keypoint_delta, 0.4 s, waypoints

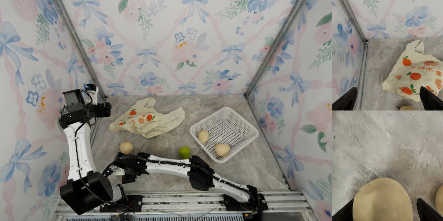R -232 832 263, -50 85 16, -18 -28 94, 84. L -333 556 489, 1 60 80, 100 2 -2, 91. Camera 865, -1 77 64, 100 1 0

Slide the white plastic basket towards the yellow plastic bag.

R561401496499501495512508508 L500500500500500500500500500
